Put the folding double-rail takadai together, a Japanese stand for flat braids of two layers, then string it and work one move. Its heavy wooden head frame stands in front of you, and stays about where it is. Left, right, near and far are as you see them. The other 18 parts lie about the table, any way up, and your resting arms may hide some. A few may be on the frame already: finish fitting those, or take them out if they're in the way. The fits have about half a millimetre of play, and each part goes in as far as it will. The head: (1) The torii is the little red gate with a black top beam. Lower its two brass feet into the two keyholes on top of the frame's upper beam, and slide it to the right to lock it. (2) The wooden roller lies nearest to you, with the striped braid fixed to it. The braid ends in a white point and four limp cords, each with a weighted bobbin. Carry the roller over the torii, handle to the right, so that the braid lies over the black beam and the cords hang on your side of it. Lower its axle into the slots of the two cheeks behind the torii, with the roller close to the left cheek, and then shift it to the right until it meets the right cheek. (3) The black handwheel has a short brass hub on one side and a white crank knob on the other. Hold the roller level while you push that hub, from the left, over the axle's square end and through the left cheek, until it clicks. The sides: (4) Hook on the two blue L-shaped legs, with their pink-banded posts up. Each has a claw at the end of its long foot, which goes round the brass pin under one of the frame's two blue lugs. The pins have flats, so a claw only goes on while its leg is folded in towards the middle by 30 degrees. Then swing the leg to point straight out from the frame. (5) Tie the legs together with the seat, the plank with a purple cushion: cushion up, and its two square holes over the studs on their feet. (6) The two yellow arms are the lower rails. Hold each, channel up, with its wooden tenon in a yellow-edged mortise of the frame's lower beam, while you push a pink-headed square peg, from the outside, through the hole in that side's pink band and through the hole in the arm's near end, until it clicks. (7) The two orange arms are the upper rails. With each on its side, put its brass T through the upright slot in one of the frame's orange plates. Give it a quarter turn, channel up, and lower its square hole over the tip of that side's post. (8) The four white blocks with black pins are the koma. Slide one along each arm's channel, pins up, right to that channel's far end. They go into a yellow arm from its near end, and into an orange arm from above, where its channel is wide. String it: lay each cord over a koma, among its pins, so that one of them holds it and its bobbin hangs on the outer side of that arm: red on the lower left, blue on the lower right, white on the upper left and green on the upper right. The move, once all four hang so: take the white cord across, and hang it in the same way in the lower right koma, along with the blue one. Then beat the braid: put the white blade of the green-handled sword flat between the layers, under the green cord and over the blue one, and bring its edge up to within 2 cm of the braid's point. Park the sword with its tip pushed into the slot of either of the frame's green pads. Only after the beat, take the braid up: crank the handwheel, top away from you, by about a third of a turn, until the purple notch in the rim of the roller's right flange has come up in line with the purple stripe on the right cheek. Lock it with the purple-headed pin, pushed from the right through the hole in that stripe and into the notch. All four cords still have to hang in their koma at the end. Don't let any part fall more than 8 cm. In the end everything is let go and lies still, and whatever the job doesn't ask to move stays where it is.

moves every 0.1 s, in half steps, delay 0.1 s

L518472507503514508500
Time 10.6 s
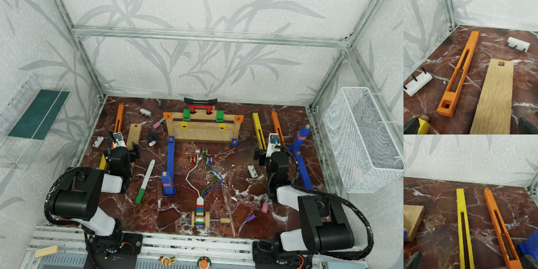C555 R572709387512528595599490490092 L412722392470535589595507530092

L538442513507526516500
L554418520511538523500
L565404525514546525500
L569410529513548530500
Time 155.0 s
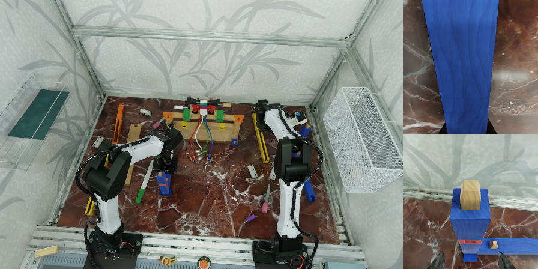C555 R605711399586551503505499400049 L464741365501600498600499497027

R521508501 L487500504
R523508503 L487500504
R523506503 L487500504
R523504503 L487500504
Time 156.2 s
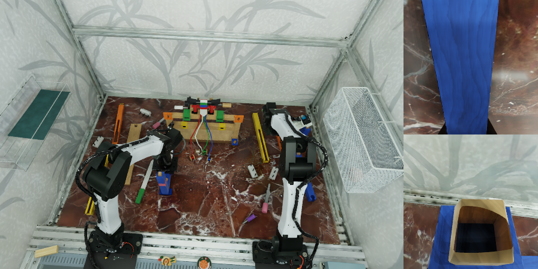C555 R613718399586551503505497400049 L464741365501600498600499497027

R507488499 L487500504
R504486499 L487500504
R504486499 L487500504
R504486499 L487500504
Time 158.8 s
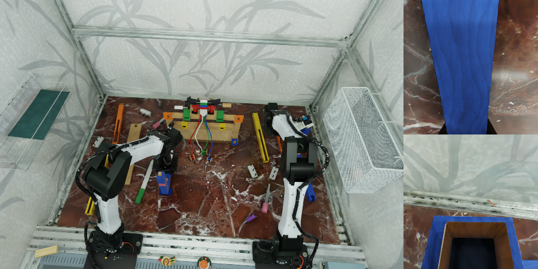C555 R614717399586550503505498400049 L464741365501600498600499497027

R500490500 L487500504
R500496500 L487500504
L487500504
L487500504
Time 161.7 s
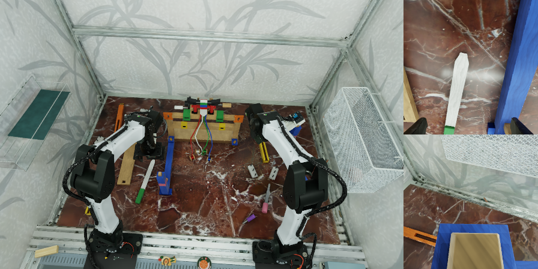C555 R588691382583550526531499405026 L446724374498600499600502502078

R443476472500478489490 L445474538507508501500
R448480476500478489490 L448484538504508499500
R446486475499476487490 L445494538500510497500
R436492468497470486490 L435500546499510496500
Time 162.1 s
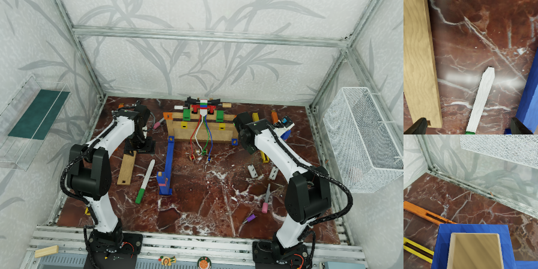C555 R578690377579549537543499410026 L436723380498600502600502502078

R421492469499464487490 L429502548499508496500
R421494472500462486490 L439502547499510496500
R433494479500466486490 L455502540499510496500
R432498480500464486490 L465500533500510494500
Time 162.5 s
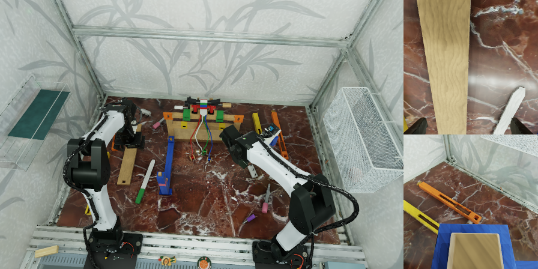C555 R564691371571548552561497421026 L423725388497600501600503504078

R429498481500462486490 L472500526500510494500
R439496485501468487490 L482496521500508494500
R433498485500464489490 L487494518500508494500
R429500483500460489490 L492494517500506494500
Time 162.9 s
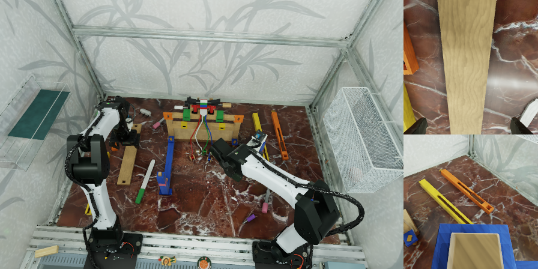C555 R554693368561548564574495433026 L418727391498600500600502502078

R443498486500466489490 L496492513503506494500
R436498488500464492490 L499490510503506494500
R429502486500460492490 L500490508503506494500
R416508479497450492490 L500490508501504496500
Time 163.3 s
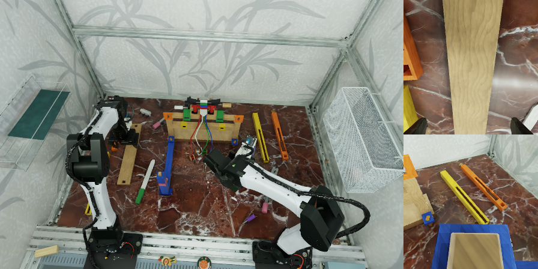C555 R544694364549547574585492449026 L417727391498600499600502501078

R411508476497446494490 L501490510501504496500
R414506479496444499490 L503490508
R411506479494444500490 L503490506501504496500
R411506479493442501490 L503490506501504496500
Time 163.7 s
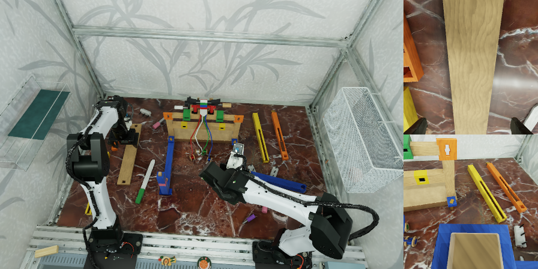C555 R534696359529547583596489473026 L417728392498600499600502501078

R409504481494440503490 L503488506
R412504478493440504490 L503488506
R412500478494438506490 L503488506
R411496476494436509490 L503490506
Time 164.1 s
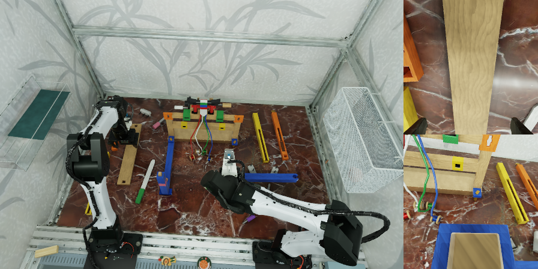C555 R525698354507550586599487499026 L417728392498600499600502501078

R412494475496436510490 L503490506
R412490475497434511490 L503490506
R411486474499434516490 L503492503
R414484473500434517490 L503492503
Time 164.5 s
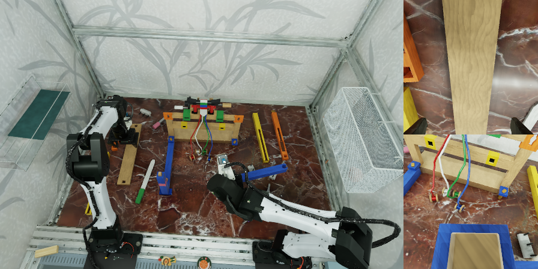C555 R518701350484554583596488526026 L417727392499600499600501500078

R415482475500434517490 L503494503
R416480476501436518490 L503494503
R418476478503438520490 L503492503
R418478478504438521490 L503494503
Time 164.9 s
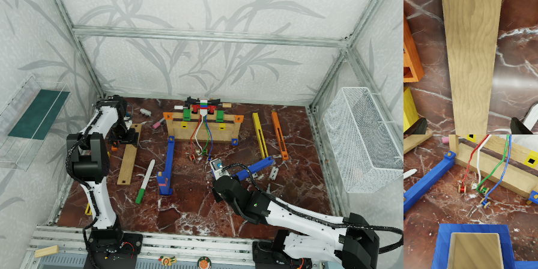C555 R513703346464558573586491550026 L417727392499600499600501500078

R416476479504438524490 L503494503
R416476482506440525490 L503494503
R415476483507442527490 L503494503
R414482485509446525490 L503494503
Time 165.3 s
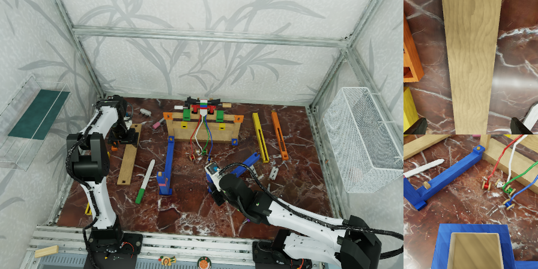C555 R508707343448559561574496567026 L417727392499600499600501500078

R418486489510450524490 L501494504
R424484492510456524490 L501494504
R435470497511466525490
R442462502513474527490
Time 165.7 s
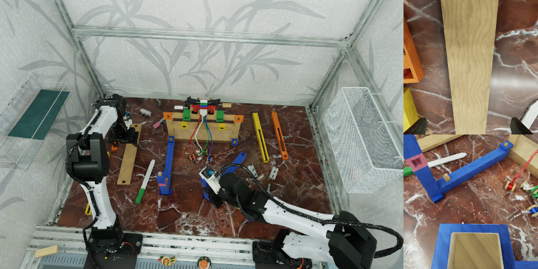C555 R503713341439561551563499578026 L417726393500600500600500500078

R449462506513478527490
R455466509511482525490
R459470510510484524490
R459470510510484521490
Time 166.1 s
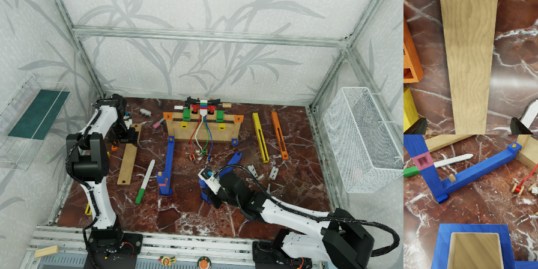C555 R502715341436559549561500579026 L418726392500600500600500499078

R459468510511484523490
R458464509511484523490
R459464507510486521490
R459464504509486520490
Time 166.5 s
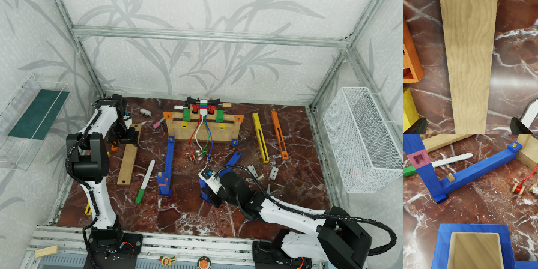C555 R502716342435558549560500580026 L418726393500600500600500499078

R460464503509486520490
R462464502509486520490
R462464502509486520490
R462464502509486520490
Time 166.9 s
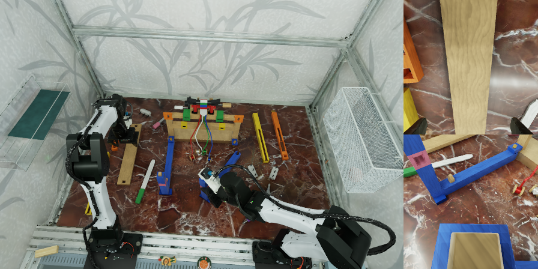C555 R502716342435558549560500580026 L418726393500600500600500499078

R462464502509486520490
R463464503507486518490
R463464503507486518490
R463464503507486518490
R462464502507486518490
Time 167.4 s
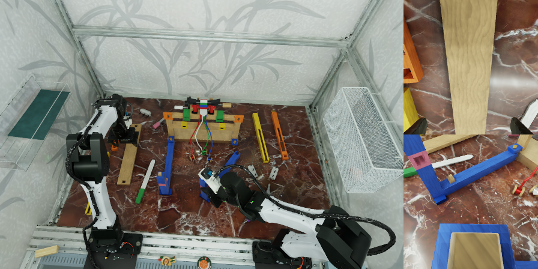C555 R502716342434557549560500580026 L418726393500600500600500499078

R462464502507486518490
R462464502507486518490
R462464502507486518490
R462464502507486518490
R462464502507486518490
R465464502507488518490
R469464500506490517490
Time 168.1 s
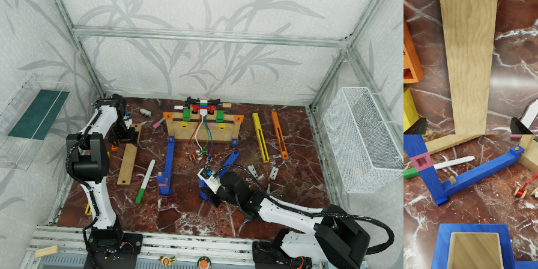C555 R500716342432556548558500581026 L418726393500600500600500499078

R475466500504492516490
R479468502506494514490
R480468503504496513490
R482470504504496513490
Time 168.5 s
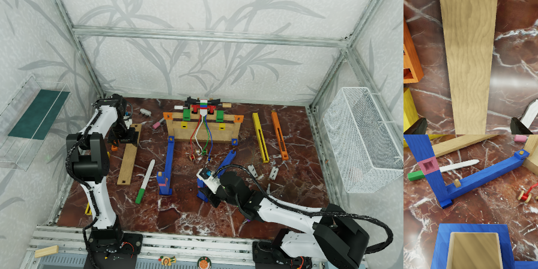C555 R499715342431555546556501583026 L418726393500600500600500499078

R483470506506498511490
R483470506506498511490
R483470506506498511490
R483470506506498511490
R483470506506498511490
R484472507506498511490
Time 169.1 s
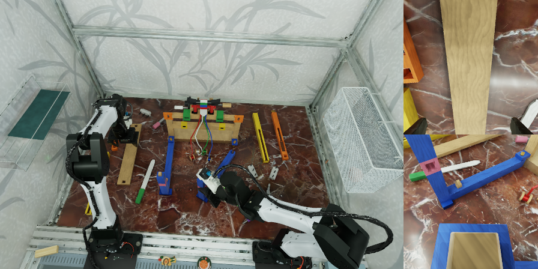C555 R499715342430554546556502583026 L418726393500600500600500499078

R489474509506500508490
R490480507504500507490
R494486506
R496488504
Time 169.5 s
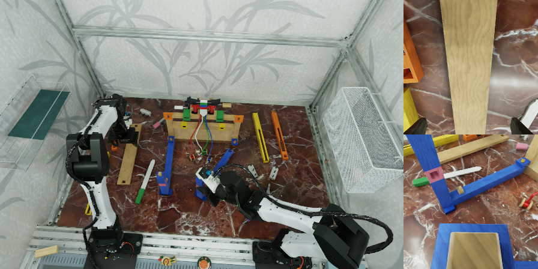C555 R498713342428552546555502584026 L418726393500600500600500499078

R496488504
R496490504
R496490504
R496490504
R497490506
R497490506
R496490504
R496490504
R497490506
R497490506
R496490504
R496490504
R497490506
R497490506
R503498511
R506506517
R507506516
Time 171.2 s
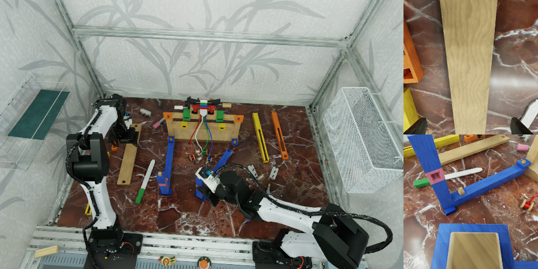C555 R497713343427551546555503584026 L418726393500600500600500499078

R510510516504500501490
R510512513
R511516511
R514518508
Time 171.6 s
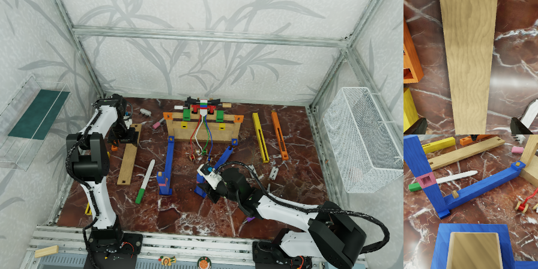C555 R498713346427549547556503583026 L418726393500600500600500499078

R513516507
R511512506
R511510506504498496490
R513510507
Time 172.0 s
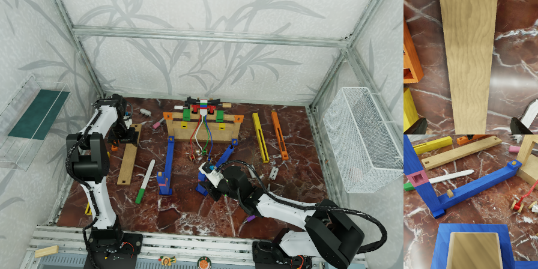C555 R500714348427549548556503583026 L418726393500600500600500499078

R510508504
R508508503
R506508497
R504508496
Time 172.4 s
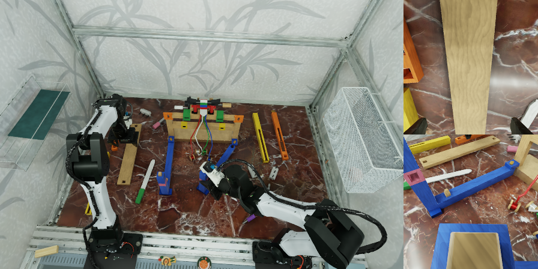C555 R500714349427549548556502583026 L418726393500600500600500499078

R504508499
R504508499
R504508499
R506506497
R504506499
R504506499
R504506499
R504506499
R504506499
R504506499
R504506499
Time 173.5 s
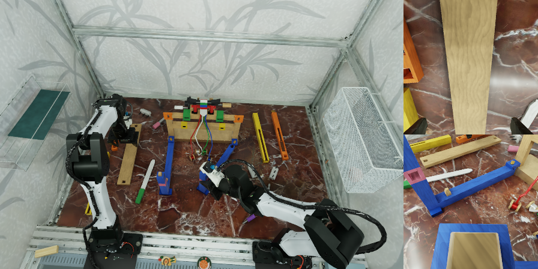C555 R501715349427550547555501583026 L418726393500600500600500499078

R503504500
R501502499
hold
hold
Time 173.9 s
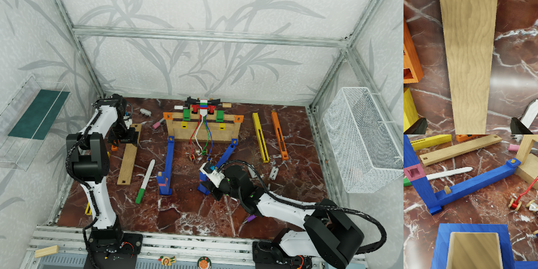C555 R501715348427550547555500584026 L418726393500600500600500499078

R504500507
R509498511
R510498516
R509498517501502501490
R509498517
R510498518
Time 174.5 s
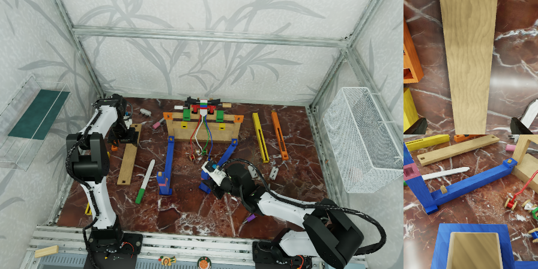C555 R503715351427549548555500583026 L418726393500600500600500499078

R507496516
R507496516
R507496518501502499490
R506494517
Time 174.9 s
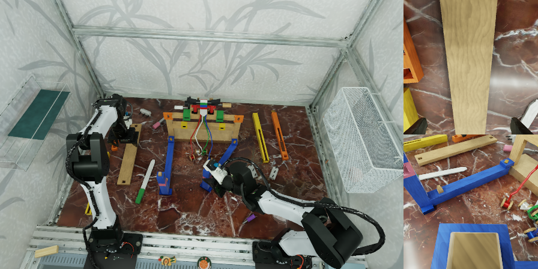C555 R504716352427549548555500584026 L418726393500600500600500499078

R503494514
R500492511
R501492513
R501492513
R501492513
R501492513
R501492513
R501492513
R500492511
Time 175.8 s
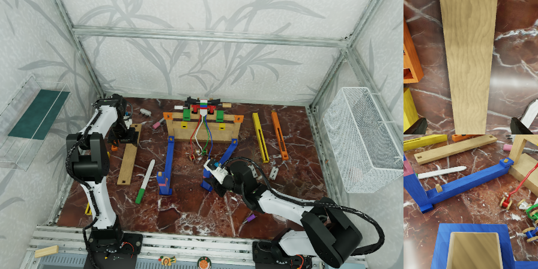C555 R504716352427549547554500584026 L418726393500600500600500499078

R500492511
R520494497500492500490
R538496481497480500490
R558498470499470499490
R569504462500466494490
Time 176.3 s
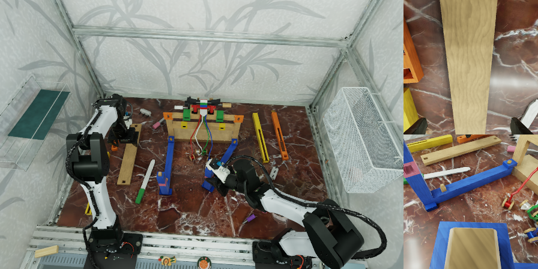C555 R508714351422548540548504588026 L418726393500600500600500499078

R573512460503462492490
R576514463504462493490
R578514467504462493490
R572510473503466492490
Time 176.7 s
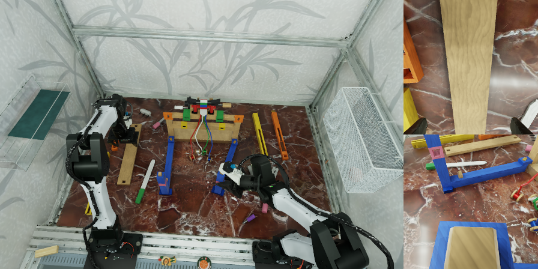C555 R519714345415547525529503596026 L418726393500600500600500499078

R554508480501476493490
R547508484501480493490
R542508489501482493490
R541508490501484493490
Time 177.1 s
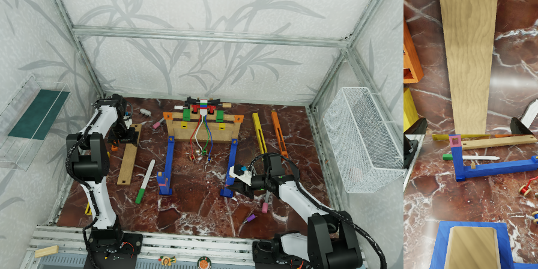C555 R526715343413547514517502598026 L418726393500600500600500499078

R537508491501486493490
R527508493501490493490
R524508493501492493490
R523506494501494493490
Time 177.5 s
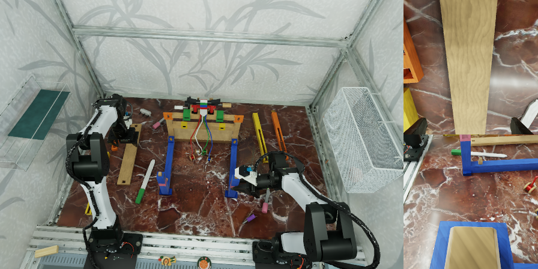C555 R530716342413548509511501599026 L418726393500600500600500499078

R523506494500492494490
R525504494500492497490
R523504494500492497490
R517504494500496497490
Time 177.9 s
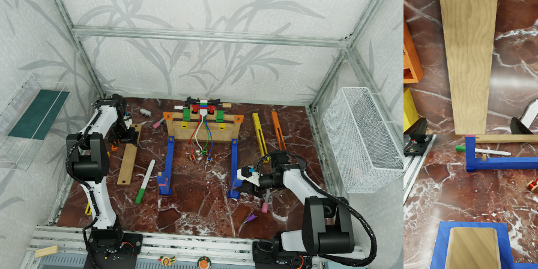C555 R532716342412548506507500600026 L418726393500600500600500499078

R513504496
R510504496
R508504497
R508504497
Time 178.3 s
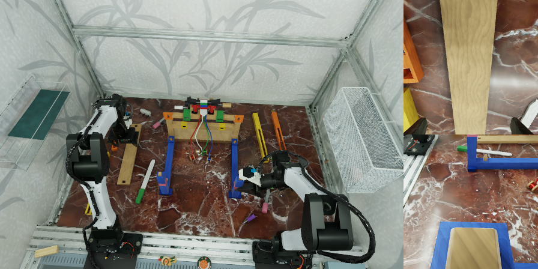C555 R533716341412548506506499600026 L418726393500600500600500499078

R508504497
R508504497
R508504497
R507504496
R506504497
R506504497
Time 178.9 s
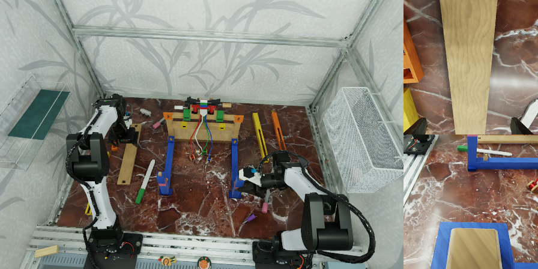C555 R533716341412548506506499600026 L418726393500600500600500499078

R506504497
R506504497
R506504497
R506504497
R506504497
R506504497
R503504497
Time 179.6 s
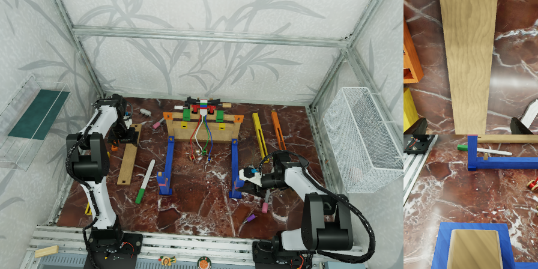C555 R533716341413548506506499600026 L418726393500600500600500499078

R503504497
R503504497
R503504497
R503504497
R503504497
R501504499
R501504499
R501504499 L500520500
R501504499 L500540500
R500504497 L501540499
R500504497 L501550496
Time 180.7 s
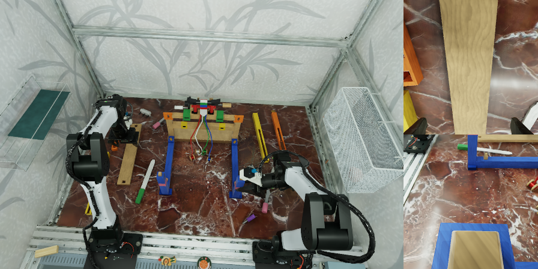C555 R534716341413549506506499600026 L418729393500600500600500499078

R501504499 L500548500
R500504497 L501542501
R501504499 L500540500
R500504497 L501536499
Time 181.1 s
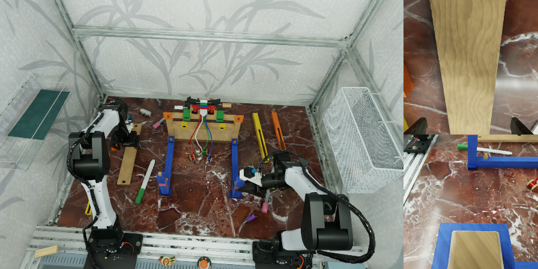C555 R534716341413549506506499600026 L417734393500600500600500499078

R500504497 L501534499
R500504497 L500528497
R501504499 L501528496
R500504497 L501528496
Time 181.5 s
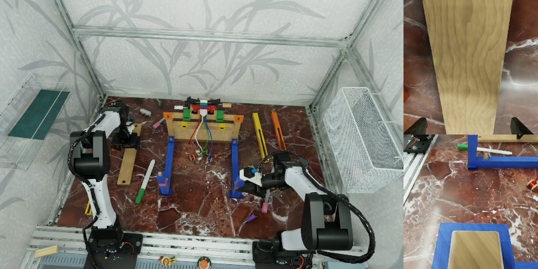C555 R534716341413549506506499600026 L417737393500600501600500499078

R500504497 L501530493
R500504497 L501530493
R500504497 L501524493
R500504497 L501518496
